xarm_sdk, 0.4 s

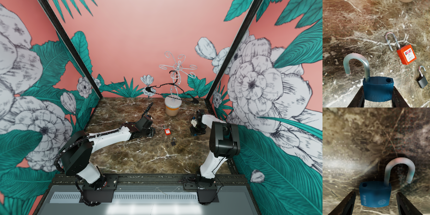R 314 -344 13, 0 0 -100, 12 -99 0, 59. L 304 3 80, 40 -37 -84, -21 -93 31, 37. Camera -52 -61 799, 64 -1 -77, 0 -100 1
right.set_servo_cartesian([314.1, -344.5, 13.0, 179.7, 0.2, 7.1])
right.set_gripper_position(515)
left.set_servo_cartesian([303.5, 2.5, 79.9, 159.5, -26.6, -3.3])
left.set_gripper_position(325)

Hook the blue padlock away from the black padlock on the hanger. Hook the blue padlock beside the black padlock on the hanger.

right.set_servo_cartesian([314.8, -343.6, 13.0, 180.0, 0.0, 7.1])
right.set_gripper_position(0)
left.set_servo_cartesian([303.5, 2.6, 79.8, 159.5, -26.6, -3.2])
left.set_gripper_position(0)
